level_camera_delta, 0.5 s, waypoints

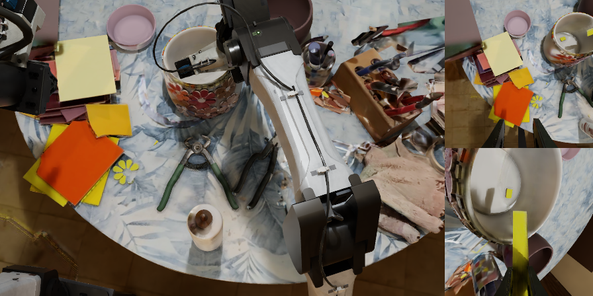R 28 694 434, -8 85 52, -33 -51 79, 17. L -265 577 304, 12 87 48, 97 -1 -22, 32. Camera 870, 0 94 33, 100 0 0

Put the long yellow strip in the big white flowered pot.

R450499518508464474495 L500500500500500500501
